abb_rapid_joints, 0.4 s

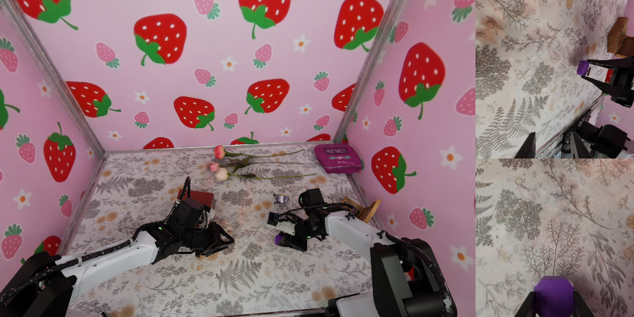R joints 6 82 40 -35 -29 -61, 246 -195 48, 15 51 -85, 95 -32 -2, 33. L joints -43 87 47 -9 29 -61, 223 -9 105, 10 -75 -65, 10 -65 76, 31. Camera -75 -23 810, 68 -5 -73, -7 -100 0
T_ROB_R: MoveAbsJ [6.3,82.4,40.5,-34.7,-29.3,-61.2], vmax, fine, tool0;
T_ROB_R: g_MoveTo 32.9;
T_ROB_L: MoveAbsJ [-42.6,87.2,47.1,-9.1,29.1,-61.4], vmax, fine, tool0;
T_ROB_L: g_MoveTo 30.6;

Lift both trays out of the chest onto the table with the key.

T_ROB_R: MoveAbsJ [16.4,93.1,42.7,-23.7,-52.3,-64.8], vmax, fine, tool0;
T_ROB_R: g_MoveTo 0.0;
T_ROB_L: g_MoveTo 29.9;
